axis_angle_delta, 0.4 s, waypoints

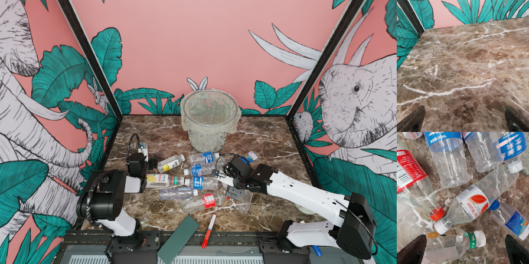R 212 -100 135, 38 15 -91, 89 -31 32, 91. L 383 331 76, 88 14 -46, 8 -99 -15, 91. Camera -118 50 884, 64 0 -77, 1 -100 1

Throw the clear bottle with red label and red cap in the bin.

right position: -6.0 8.0 -1.3; rotation: -0.46 0.30 0.83 30.9
